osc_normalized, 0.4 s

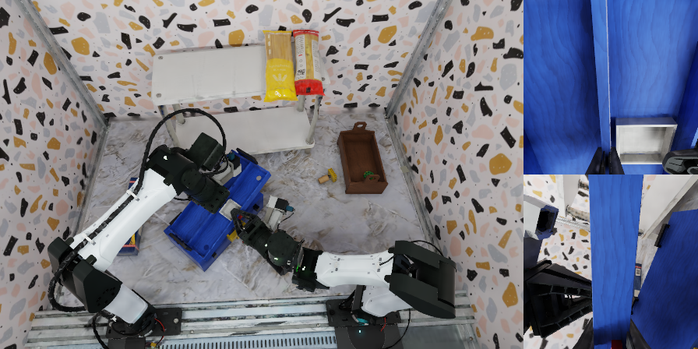R 224 35 205, 77 63 -8, 12 -26 -96, 23. L 258 79 213, 14 -28 -95, -67 -73 12, 6. Camera -121 -12 949, 53 -3 -85, -5 -100 0

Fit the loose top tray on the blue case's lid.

[-0.002, -0.009, 0.000, 0.001, 0.009, -0.002, -0.21, 0.002, 0.003, -0.001, -0.008, -0.004, -0.009, 1.00]
